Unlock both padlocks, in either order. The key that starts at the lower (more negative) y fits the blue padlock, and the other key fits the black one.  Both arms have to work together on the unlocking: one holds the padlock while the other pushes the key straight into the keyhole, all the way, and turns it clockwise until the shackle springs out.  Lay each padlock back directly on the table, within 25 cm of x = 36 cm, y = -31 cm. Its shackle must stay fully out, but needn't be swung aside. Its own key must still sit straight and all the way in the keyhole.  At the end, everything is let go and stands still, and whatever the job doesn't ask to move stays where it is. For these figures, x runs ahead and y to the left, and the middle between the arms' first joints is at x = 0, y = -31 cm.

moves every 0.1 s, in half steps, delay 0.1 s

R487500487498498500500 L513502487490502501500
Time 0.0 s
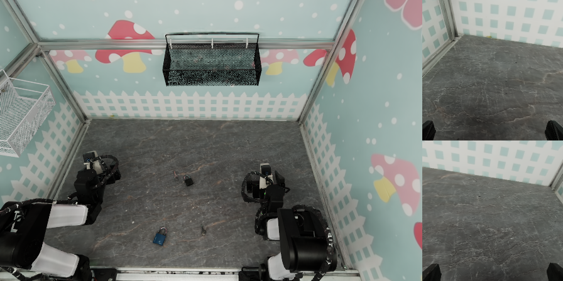C551 R558702372505525597599484500094 L397700378478530593597499524094

R474502473496496502500 L527506474482506501500
R457498454492494502489 L548506455470508502492
R451492443492496504489 L557508443460510500492
R450494435488498505487 L560518433450510503492
R454506428484500505493 L554522431444508503500
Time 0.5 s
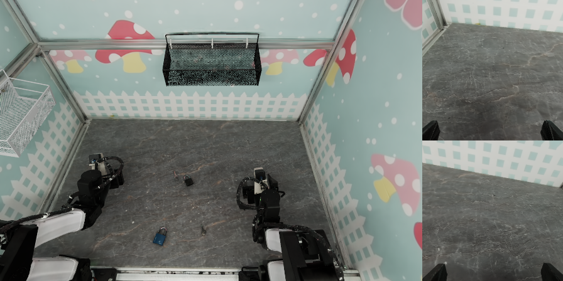C551 R547698364496525597599485508080 L407699371485544589599502515085

R460518426478502503489 L552528425440506505493
R464528424474504501493 L550532419438506505495
R468534424470504502489 L547530413438504507493
R472538423468506500493 L545524411438504507495
R474536425470508498490 L543518411440504507492
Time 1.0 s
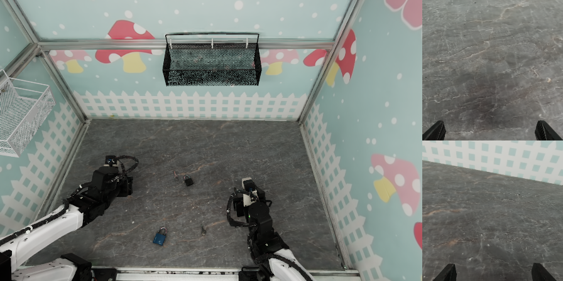C551 R534696350486530594598490518063 L421701359493570571600506504074

R474524427474510497493 L543518411440504509495
R476512431478512497489 L543524409438506509493
R480502435484514499493 L545526405438506507495
R482500437486516501489 L545520405438506507493
R483498439490516503493 L549516405438506507495
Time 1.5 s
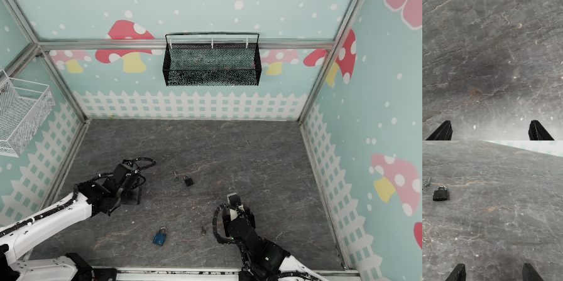C551 R521700334478544587596493528047 L433702346495589546599509494063

R483502443490516503492 L549514405438508507495
R483504445492518502500 L549514403440508507500
R481506447494518504500 L545514401438508507500
R475504449496516506500 L547512401438508507500
R473508453499516510500 L547512403438508507500
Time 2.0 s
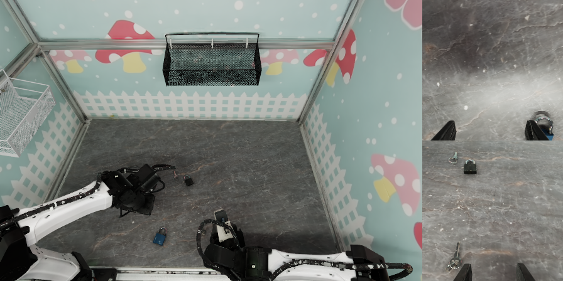C551 R511705319476554581595494532039 L447704333497599516598506482059

R474510459499514510500 L543510405442508509500
R487502477503514510500 L524506423454504509500
R489502487503512510500 L516506431458502508500
R487500491505510510500 L511504437461502510500
R483504489504506506500 L513506441463504510500
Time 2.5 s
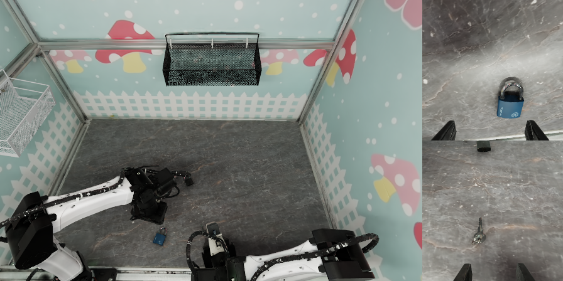C551 R506711312477558578595497530039 L456706323496600493597502476059

R479502491504504506500 L511506445466504510500
R482496495506504508500 L501500452472502510500
R484496499504502508500 L496500460474502509500
R488498503504502506500 L494502464476502509500
R490500507504502504500 L492506466477502511500
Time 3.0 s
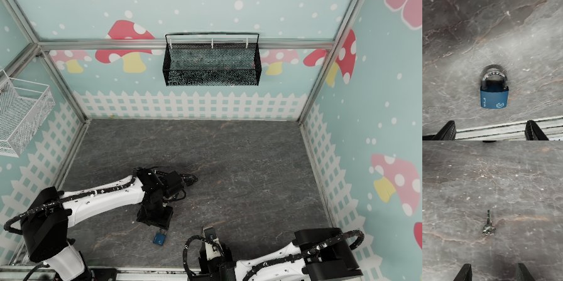C551 R503713310476559577596500530039 L459708319496598483596499474059

R496506506 L492508466477504511500
R498512506 L492506466476504509500
R502512506 L492504468478506509500
R508510508504500496500 L490500470482504509500
R510504507504500494500 L489496475484504509500
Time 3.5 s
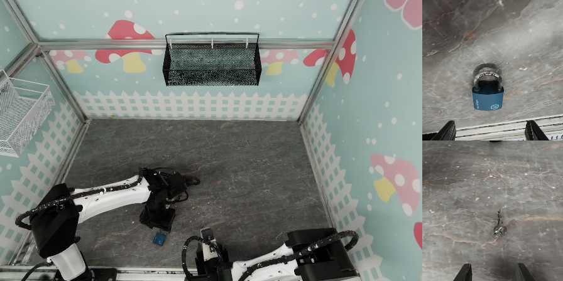C551 R500715309473558577595504530039 L461711317495597476596498473059

R512502507504500494500 L487492477486504509500
R512498507506502494500 L485492477486502509500
R512498507506502494500 L485492477489502511500
R512498507506502494500 L483494477489502511500
R512498507506502494500 L485494479489502511500
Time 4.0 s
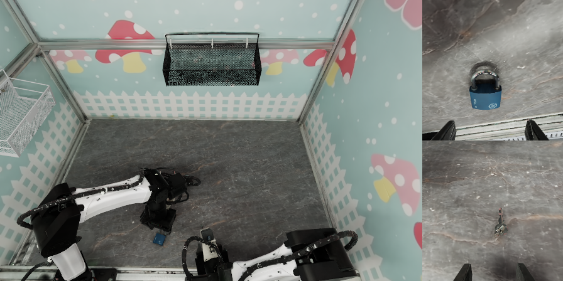C551 R500716309473559577595504530039 L461711316494596474596498472059

R510498507506502496500 L485496483490502509500
R508498506504502496500 L487496489492500506500
R506496506 L492496492
R502496504 L496498496
R500496502
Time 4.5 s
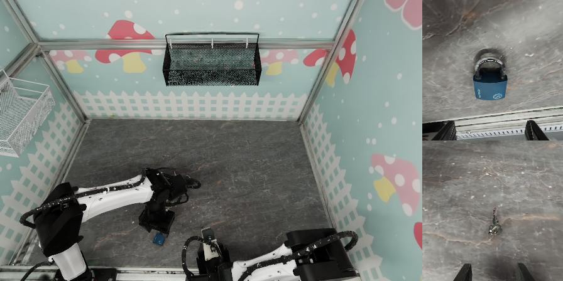C551 R502716310476558577596501530039 L459710314491595470596501472059

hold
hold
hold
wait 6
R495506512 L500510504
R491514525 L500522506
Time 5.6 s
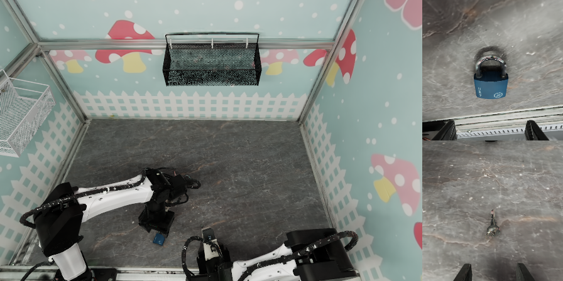C551 R502715310476558578596500529039 L459710314490595469596501472058

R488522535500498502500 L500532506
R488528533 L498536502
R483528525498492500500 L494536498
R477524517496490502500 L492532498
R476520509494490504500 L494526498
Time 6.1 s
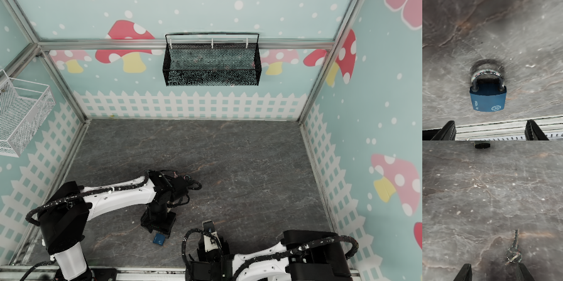C551 R502718318479555581596498526039 L460715315491595470596500472058

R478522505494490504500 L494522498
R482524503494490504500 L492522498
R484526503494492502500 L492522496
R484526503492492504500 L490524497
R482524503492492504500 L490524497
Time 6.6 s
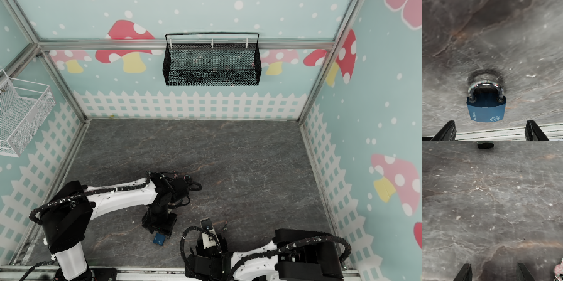C551 R501720321478555580596498528039 L460717315491595470596500472058

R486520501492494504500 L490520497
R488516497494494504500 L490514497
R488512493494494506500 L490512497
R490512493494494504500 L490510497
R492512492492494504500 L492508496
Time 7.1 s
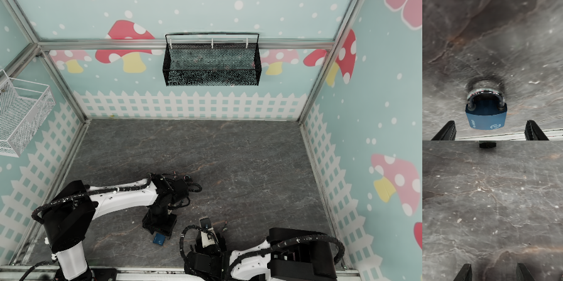C551 R500721322477555580596499529039 L460719314491595470596500471058

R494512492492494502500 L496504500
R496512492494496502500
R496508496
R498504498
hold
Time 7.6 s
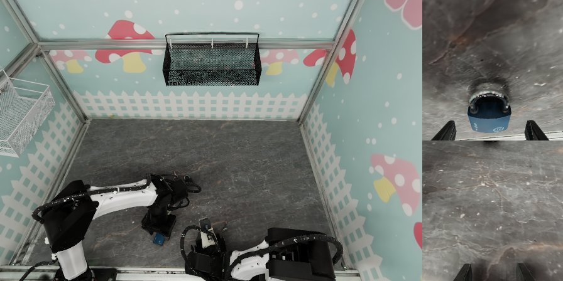C551 R499723321475557578595500531039 L459719314491595470596500472058

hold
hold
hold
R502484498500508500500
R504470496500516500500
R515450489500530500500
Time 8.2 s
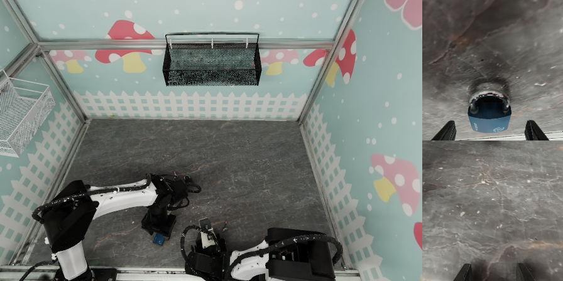C551 R500723320477558578596500529039 L459720314491595470596500472058

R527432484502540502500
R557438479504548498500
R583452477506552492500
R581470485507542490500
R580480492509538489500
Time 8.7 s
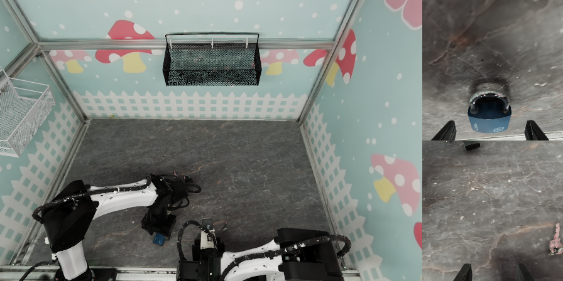C551 R503714316492561579600505506039 L459720314491595470596500472058

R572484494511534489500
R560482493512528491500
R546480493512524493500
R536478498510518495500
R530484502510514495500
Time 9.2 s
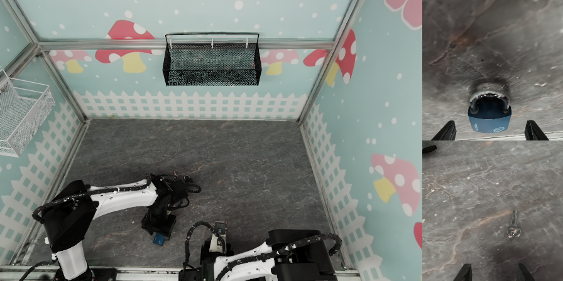C551 R513715314507560580599503489039 L459720314491595470596500472058

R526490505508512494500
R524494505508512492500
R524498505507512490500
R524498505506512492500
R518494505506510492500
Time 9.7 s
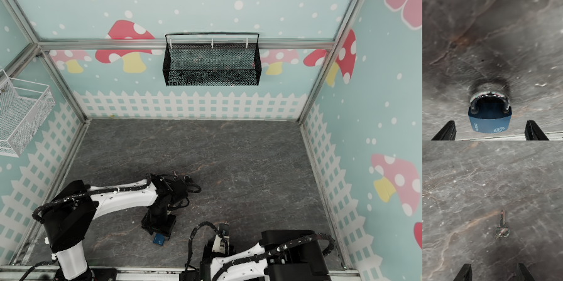C551 R515716314512559580598504482039 L459720314491595470596500471058

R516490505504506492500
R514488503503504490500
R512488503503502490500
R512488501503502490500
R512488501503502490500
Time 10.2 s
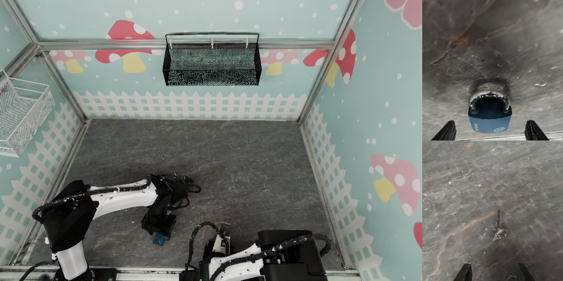C551 R516716314514559580598505480039 L459720314491595470596500471058

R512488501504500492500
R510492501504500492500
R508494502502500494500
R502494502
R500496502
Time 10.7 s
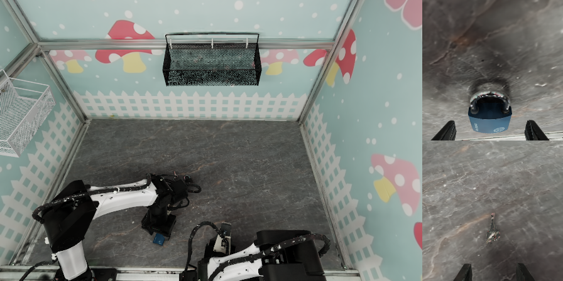C551 R517715314517558580598501478039 L459720314491595470596500471058

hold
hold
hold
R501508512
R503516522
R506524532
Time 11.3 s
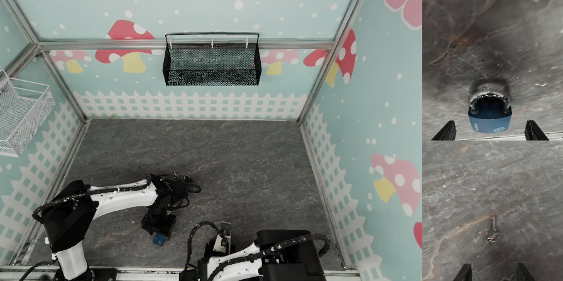C551 R517715316518558580597501477039 L459720314491595470596500471058

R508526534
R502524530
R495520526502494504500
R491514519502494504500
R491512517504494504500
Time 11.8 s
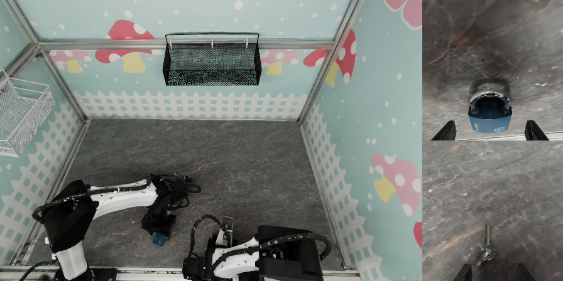C551 R520720321520558579597499477039 L459720314491595470596500471058

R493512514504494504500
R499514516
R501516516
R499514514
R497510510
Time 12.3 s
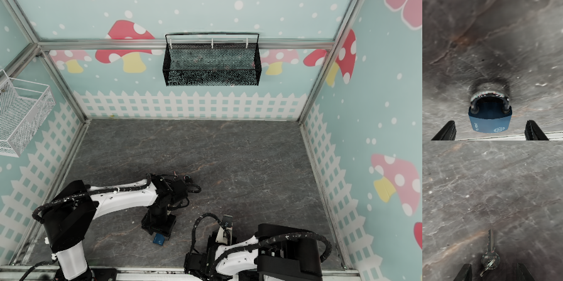C551 R520722323518558580598500478039 L459720314491595470596500471058

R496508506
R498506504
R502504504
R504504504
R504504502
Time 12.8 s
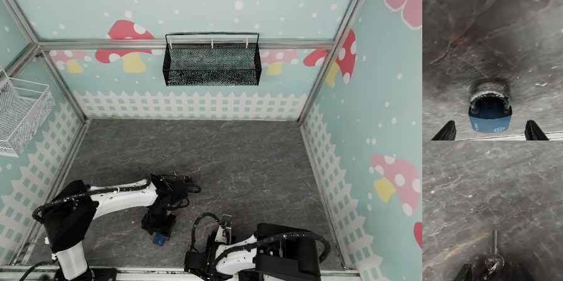C551 R519722323517558580598500479039 L459720314491595470596500471058

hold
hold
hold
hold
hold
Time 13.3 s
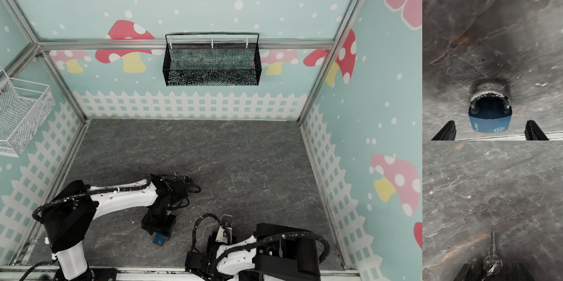C551 R519723324517557581598501479039 L459720314491595470596500471058

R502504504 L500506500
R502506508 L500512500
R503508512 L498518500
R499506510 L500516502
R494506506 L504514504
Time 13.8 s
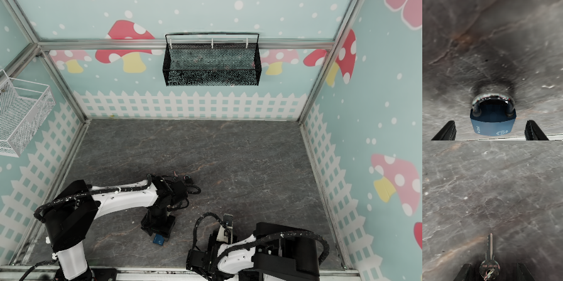C551 R520724325517557580598500479039 L458721314489594469596502471058

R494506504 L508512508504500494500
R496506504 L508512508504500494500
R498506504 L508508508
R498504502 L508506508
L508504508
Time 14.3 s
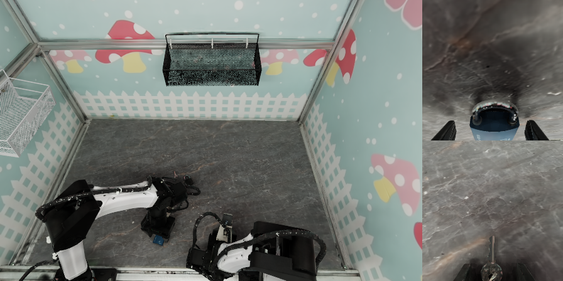C551 R520725326517556581598500479039 L458722314490594469596501471058

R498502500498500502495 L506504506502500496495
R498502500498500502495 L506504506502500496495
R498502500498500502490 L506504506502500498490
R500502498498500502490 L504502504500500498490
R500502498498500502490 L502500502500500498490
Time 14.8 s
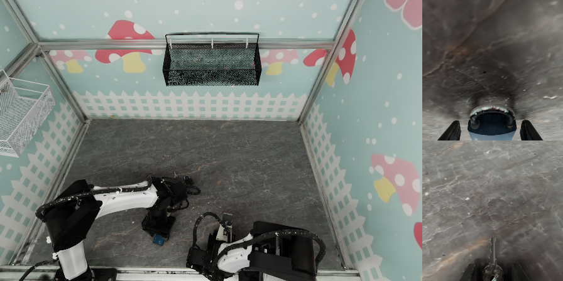C551 R520725326517556581598501480026 L459723314491595470596500472046

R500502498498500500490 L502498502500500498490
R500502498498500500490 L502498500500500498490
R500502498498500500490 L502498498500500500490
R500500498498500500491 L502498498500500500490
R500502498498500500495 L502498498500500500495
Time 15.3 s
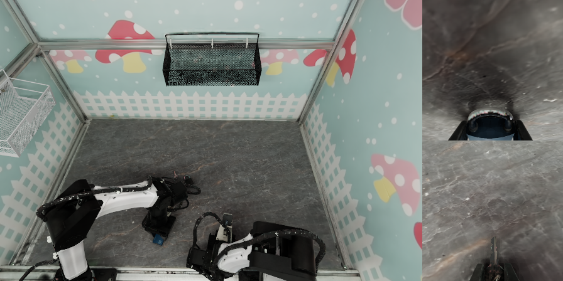C551 R520725326517556581598501480017 L459723314491595470596500471037

R500502498498500500495 L502498498500500500495
R498500498498500502495 L502498498500500500495
R498500498498500502505 L502498498500500500505
hold
hold
hold
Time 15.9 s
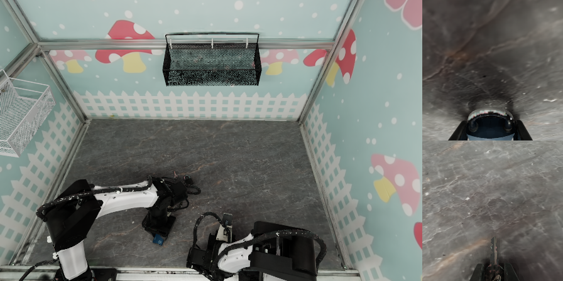C551 R520725326516557581598501480018 L459723314491595470596500471037

hold
hold
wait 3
R500484500 L500482502
R500468500 L500464500
R484452493500496500500 L502458502500494500500
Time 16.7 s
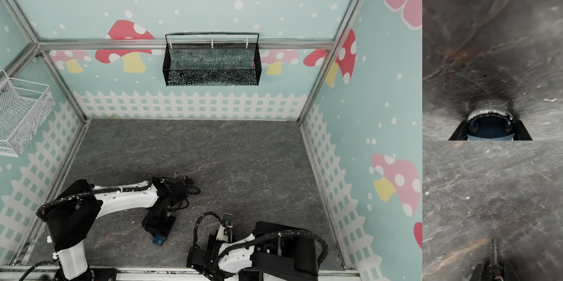C551 R520724325516558580598502480018 L459722314490595469596501471037

R469444486502490498500 L502456502500490498500
R446448473502486496500 L502458504500484498500
R438456463502486496500 L502458504500480498500
R440466463504488496500 L502460508502478498500
R442474463504490496500 L503462514502478498500
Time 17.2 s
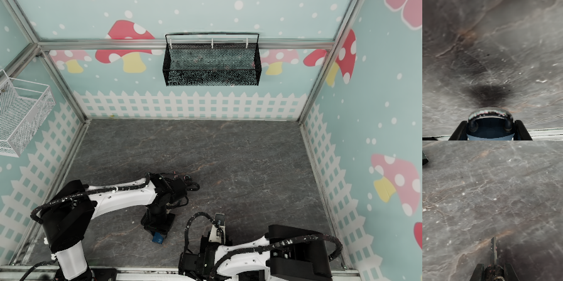C551 R509714320507558581599503489018 L459717315492595468598501479037

R440478463504490496500 L505462516502476498500
R440478465504492498500 L505464516502478498500
R434480466504490498500 L505466518502478498500
R432482466504490498500 L505466520500478498500
R434484468504488498500 L507468520500478498500
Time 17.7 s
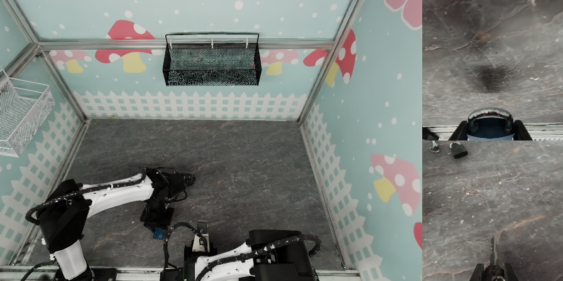C551 R495711313502558581600502496018 L460714317496595468600501491037

R428486468504488498500 L507470522500478498500
R426486468504486498500 L507474520500478498500
R426488470504488498500 L505478520500478500500
R428490474504486498500 L507480520500478500500
R435490480504486496500 L509482518500480500500
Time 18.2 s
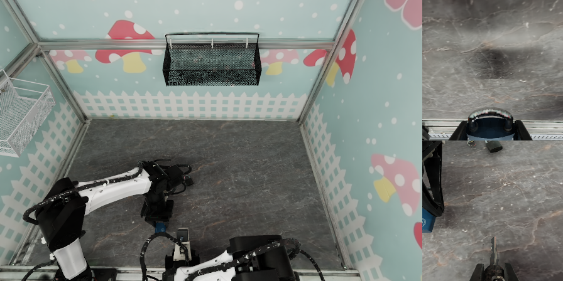C551 R481709307495558581600504504018 L462710321501595469600500503037

R439492483504488494500 L509486516498482500500
R445494485504488496500 L507490514498484500500
R457496488504490496500 L505494512498488500500
R468498496504490496500 L504498506498490502500
R470498504504492498500 L504498500498490502500
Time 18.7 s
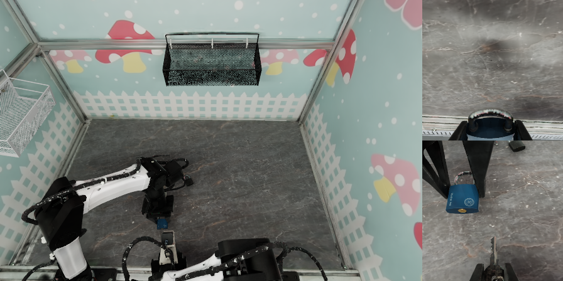C551 R472708305492559581600502509018 L463708323504595470599500511037

R470498508504492498500 L506498498498492500500
R468498508504494500500 L506498498498492500500
R469498512504494500500 L506498496498494500500
R469498514504496502500 L508498496498494500500
R471498514 L508498496
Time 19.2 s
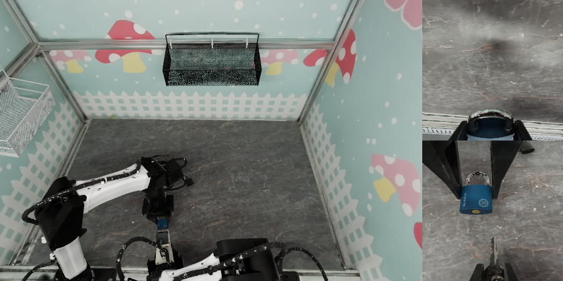C551 R469708306490559580599500513018 L463708323504595469599501515037

R474498509 L506498496
R478498505 L506498496
R482498505 L506498496
R484498505 L506498496
R484498505 L506498498
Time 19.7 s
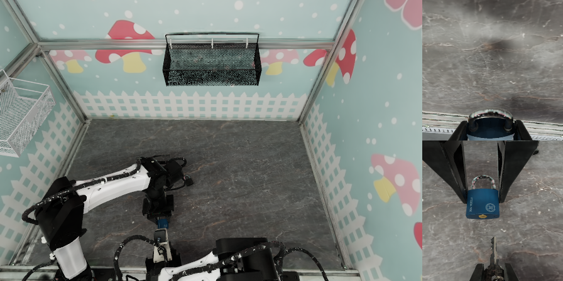C551 R468708307489559580599500514018 L463708323504595469599501517037

R486498503 L504498498
R488498503
R492496502
R496496504
R498496504
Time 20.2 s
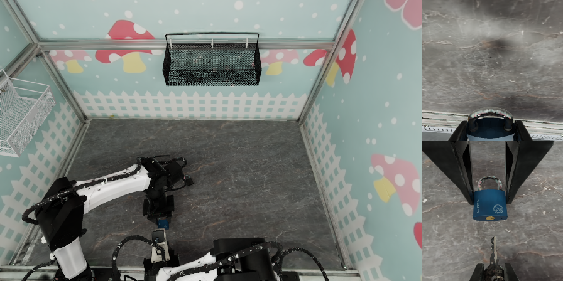C551 R466708307488559580599501514018 L464708323505595469599501517037

R500496504
R500496504
R500496502
hold
hold
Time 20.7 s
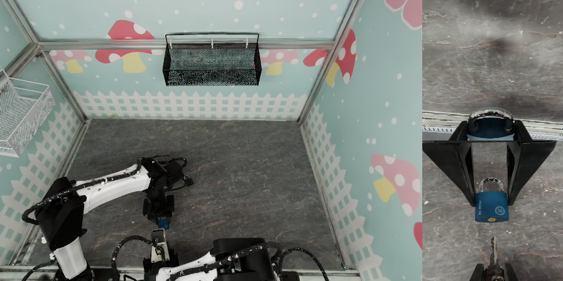C551 R466708307488558581599501514018 L464708323505595469599500517037

hold
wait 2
R500500506
R501500512498502500500
R499500516
R497500516
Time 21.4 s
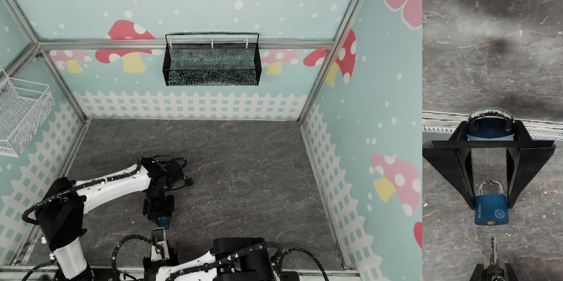C551 R466708309489557581599500513018 L464708323505595469599500517037

R495500514
R494500508
R496500506
hold
hold
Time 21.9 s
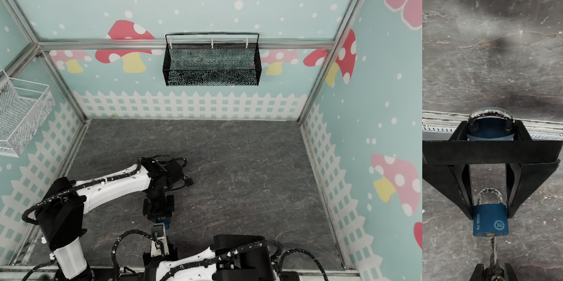C551 R466707311490557581599500512018 L464708323505595469599500517037

hold
hold
hold
hold
R504502498
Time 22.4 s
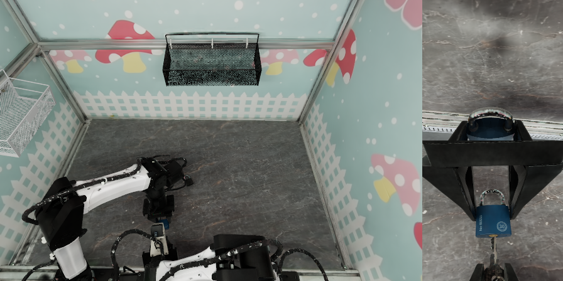C551 R465707311489557581599501513018 L464708323505595469599500517037

R504500498
hold
hold
hold
hold
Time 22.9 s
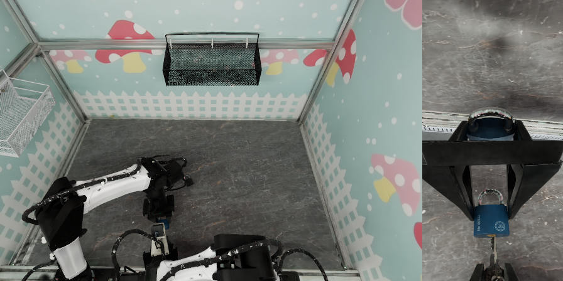C551 R466707311489557581599501513018 L464708323505595469599500517037

hold
hold
hold
hold
hold
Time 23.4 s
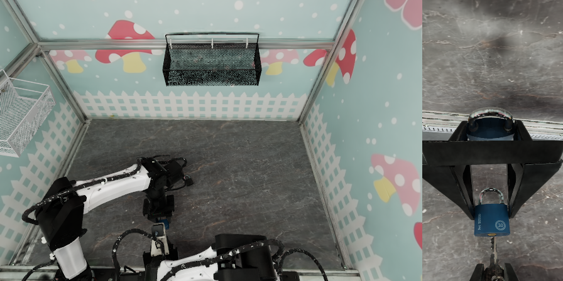C551 R465707311489558581599501513018 L464708323505595469599500517037

hold
R500498502
R500498504
R498498506
R498498506
R498498506
R496500504
R496500506
R496502506
